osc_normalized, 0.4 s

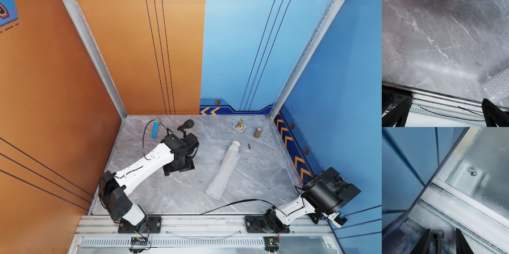R 23 -563 15, -55 -30 -78, -51 86 3, 34. L 202 117 191, 8 2 -100, 26 -97 0, 92. Camera -133 58 909, 65 0 -76, 0 -100 0

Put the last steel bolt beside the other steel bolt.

[0.001, 0.001, 0.005, -0.003, -0.002, 0.000, 0.26, 0.000, 0.000, 0.000, 0.000, 0.000, 0.000, -1.00]
